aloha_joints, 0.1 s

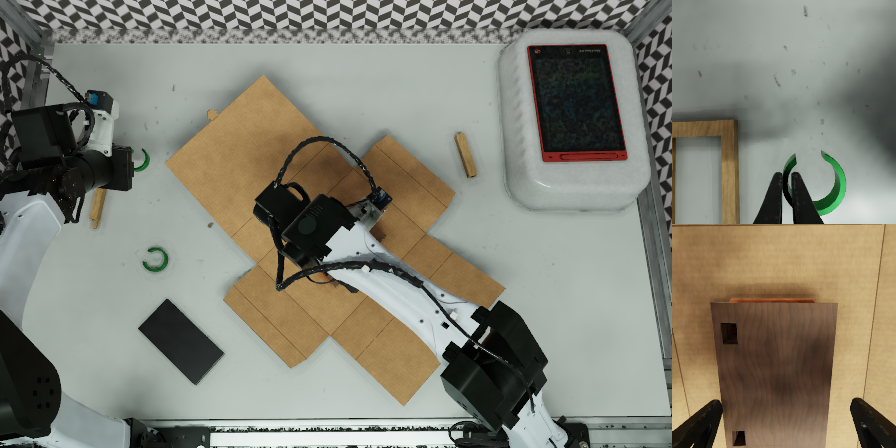R joints 49 130 110 -73 15 93, 315 -13 50, 15 -20 -97, -70 -71 3, 91. L joints 10 110 78 -26 8 15, 472 359 71, 52 -7 -85, -13 -99 0, 6. Camera 155 7 851, 25 -1 -97, -1 -100 1
[0.174, 1.926, 1.358, -0.455, 0.144, 0.267, 0.07, 0.847, 2.263, 1.920, -1.266, 0.254, 1.626, 1.00]

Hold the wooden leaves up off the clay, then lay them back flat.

[0.174, 1.926, 1.358, -0.455, 0.144, 0.267, 0.00, 0.833, 2.250, 1.921, -1.246, 0.250, 1.622, 1.00]
